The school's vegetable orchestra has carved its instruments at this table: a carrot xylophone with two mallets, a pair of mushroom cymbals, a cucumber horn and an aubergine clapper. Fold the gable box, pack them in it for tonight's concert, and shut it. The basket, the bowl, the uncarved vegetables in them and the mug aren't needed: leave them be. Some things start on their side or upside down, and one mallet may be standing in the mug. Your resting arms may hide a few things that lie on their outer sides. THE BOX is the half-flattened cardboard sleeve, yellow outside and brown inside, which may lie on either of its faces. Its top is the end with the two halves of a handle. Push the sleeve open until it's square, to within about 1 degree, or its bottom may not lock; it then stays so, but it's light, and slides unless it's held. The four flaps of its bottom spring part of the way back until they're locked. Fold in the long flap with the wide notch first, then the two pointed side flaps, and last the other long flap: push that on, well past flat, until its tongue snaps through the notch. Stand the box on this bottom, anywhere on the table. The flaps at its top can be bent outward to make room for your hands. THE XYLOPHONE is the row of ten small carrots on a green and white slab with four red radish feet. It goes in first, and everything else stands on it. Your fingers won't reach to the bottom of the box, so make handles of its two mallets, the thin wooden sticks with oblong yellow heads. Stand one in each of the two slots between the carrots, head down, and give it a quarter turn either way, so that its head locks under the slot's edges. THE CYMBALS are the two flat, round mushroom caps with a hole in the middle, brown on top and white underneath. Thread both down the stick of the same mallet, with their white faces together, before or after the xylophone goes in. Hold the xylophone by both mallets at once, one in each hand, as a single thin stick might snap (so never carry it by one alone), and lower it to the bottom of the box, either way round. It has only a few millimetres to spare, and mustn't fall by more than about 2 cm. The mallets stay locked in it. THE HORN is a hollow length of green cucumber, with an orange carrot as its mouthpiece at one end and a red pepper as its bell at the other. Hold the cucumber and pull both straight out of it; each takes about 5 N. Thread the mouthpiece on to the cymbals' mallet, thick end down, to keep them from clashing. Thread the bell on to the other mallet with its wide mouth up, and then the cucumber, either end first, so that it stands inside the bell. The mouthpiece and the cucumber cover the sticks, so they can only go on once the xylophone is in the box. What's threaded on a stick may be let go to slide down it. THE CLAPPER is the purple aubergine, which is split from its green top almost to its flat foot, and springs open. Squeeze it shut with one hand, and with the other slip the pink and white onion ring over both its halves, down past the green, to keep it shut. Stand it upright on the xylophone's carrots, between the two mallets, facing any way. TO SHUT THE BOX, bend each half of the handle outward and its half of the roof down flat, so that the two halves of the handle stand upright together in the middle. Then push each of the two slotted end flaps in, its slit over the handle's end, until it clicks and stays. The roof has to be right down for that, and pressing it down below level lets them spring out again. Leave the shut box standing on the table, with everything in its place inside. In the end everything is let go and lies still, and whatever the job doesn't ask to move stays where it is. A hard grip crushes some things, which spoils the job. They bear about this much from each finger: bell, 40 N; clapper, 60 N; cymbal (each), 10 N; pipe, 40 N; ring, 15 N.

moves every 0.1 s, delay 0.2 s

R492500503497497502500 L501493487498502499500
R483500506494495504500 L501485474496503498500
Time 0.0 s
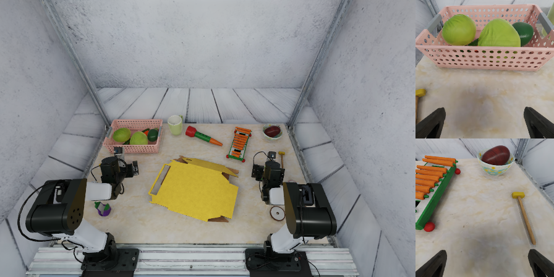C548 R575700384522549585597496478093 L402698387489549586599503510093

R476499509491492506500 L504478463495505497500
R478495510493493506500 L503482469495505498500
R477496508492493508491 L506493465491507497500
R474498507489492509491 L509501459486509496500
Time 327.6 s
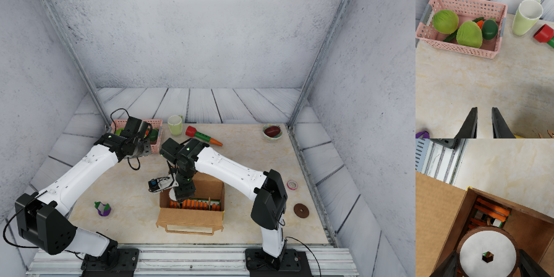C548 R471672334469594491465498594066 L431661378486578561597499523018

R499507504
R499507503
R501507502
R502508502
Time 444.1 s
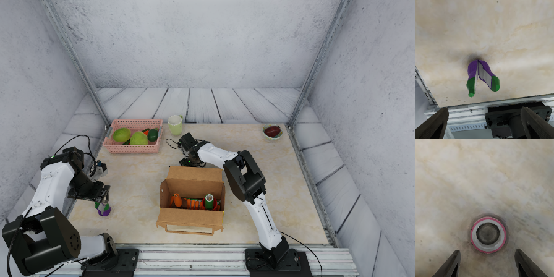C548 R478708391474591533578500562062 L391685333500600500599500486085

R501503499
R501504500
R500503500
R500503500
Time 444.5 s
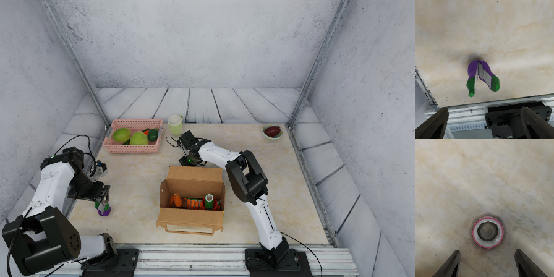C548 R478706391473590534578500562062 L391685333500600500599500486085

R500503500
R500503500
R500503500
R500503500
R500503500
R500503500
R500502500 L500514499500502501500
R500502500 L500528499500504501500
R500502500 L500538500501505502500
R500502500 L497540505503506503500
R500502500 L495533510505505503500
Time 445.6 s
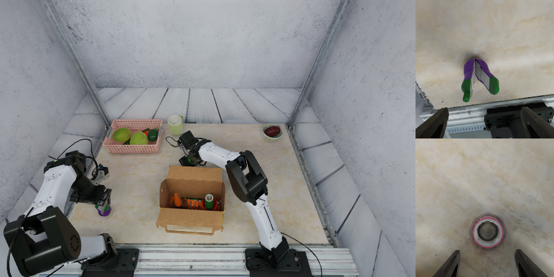C548 R478706391473590534578500562062 L392693330501600496599498484085

R500502500 L495527512505504503500
R500502500 L495518513505503502500
R500502500 L496515511503502501500
R500502500 L497509509502502501495
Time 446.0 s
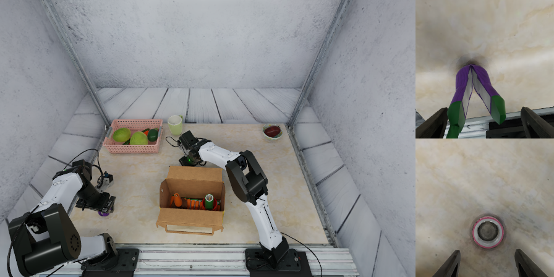C548 R478706391473590534578500562062 L392702330499600499598500481085

R500502500 L498506507501502501495
R500502500 L499504505501502500490
R500502500 L500504503500501500490
L500504502499501500490
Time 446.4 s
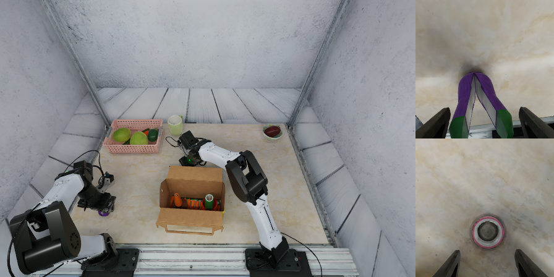C548 R478706391473590534578500562062 L391703332498600501598502481078

L500503502499501500491
L500503502499501500494
L500501502
hold
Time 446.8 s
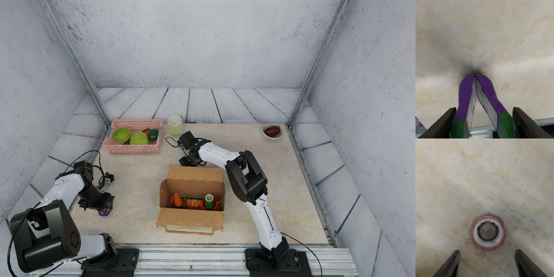C548 R478707391473590533578500562062 L391704332499600500598501481064

hold
hold
L497499501501500500495
L494499501501500500495
L492499502501499500490
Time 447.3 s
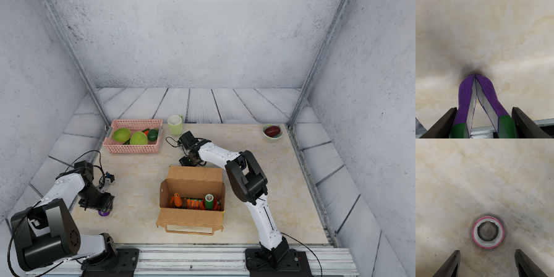C548 R478707391473590533578500562062 L391705332498600500598502480062

L491499502500499500490
L491498503500499500490
L491498503500500500490
L493498502501500500490
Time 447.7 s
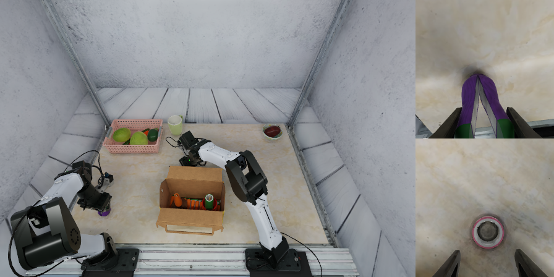C548 R478707391473590533578500562062 L389705332498600500598502480049

L495498502501500500490
L497498502501499500490
L498498501501499500490
L499498501500499499490
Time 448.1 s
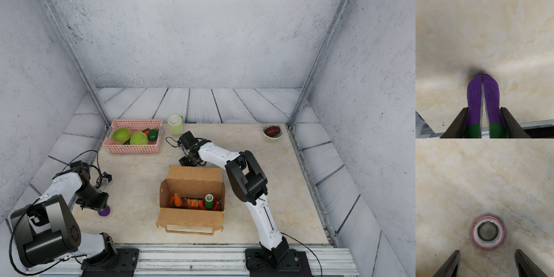C548 R478707391473590533578500562062 L387705332497600500598503479034

L500498500500499499490
L500498501500499499495
L500498501500499499495
R508479495504496500500 L500483501500499499495
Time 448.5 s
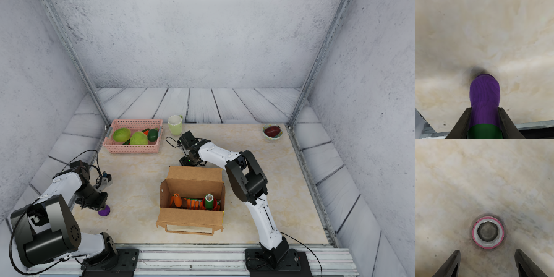C548 R478707391473590534578500562062 L387705333497600500598503480030

R516458489508493500500 L500469501501500499505
R522436484512490500500 L507458505503498498500
R521413487517489503500 L516454505504497496500
R513427494515491503500 L517468500502497496500
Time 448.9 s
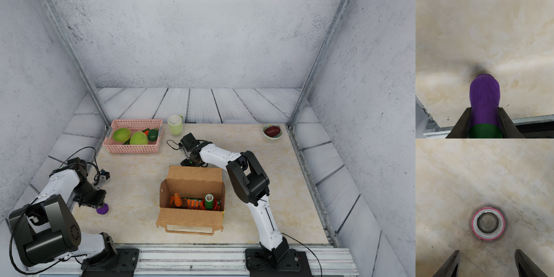C548 R482704387474591533575498566062 L386698335497600501598503481030

R516436489513491501500 L530470506504492491500
R520445484511490498500 L540470512506487487500
R526439478512490496500 L551461523509484484500
R527426477515489497500 L554456528511481481500
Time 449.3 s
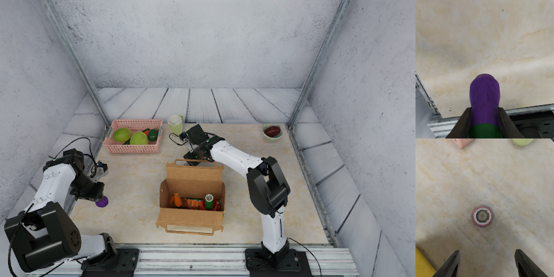C548 R485684385467584543569491572062 L392688337503600505599498484030

R526423479517489498500 L556456527509479478500
R526430480517489496500 L556457526506478476500
R522450486515490495500 L552462523503480476500
R517464491514491495500 L546467521500483477500
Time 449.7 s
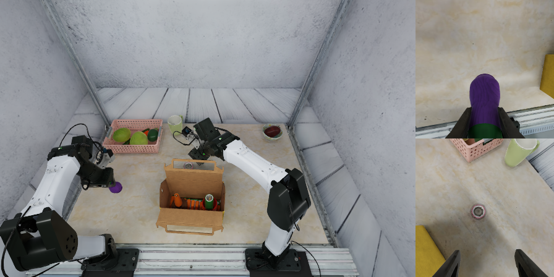C548 R491662379461577551560480577062 L408674347518597518598482498030

R514470496514492495500 L541472519499485479500
R512478500516492495500 L541473519497487479500
R509480504518492496500 L541471519497488479500
R506481507519492497500 L540472519497489480500
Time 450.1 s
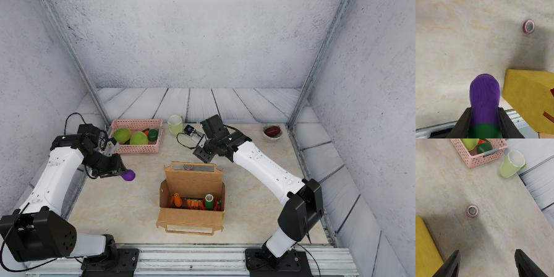C548 R494655377459573555551469580062 L420665354533592521593464511030

R504479511521492498500 L541474520495490479500
R503478513523492498500 L543476520494491478500
R503477512522493499500 L539480519494492480500
R502474513524493498500 L541484519493493479500
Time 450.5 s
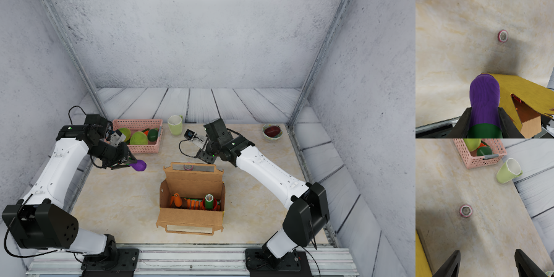C548 R495656378457568560542456580062 L431658360547586521583449521030

R502472513526493498500 L543485522493493478500
R502473512524494499500 L538487522495494481500
R503473509518497500500 L540489524494495480500
R502472508514499502500 L542488525493495479500
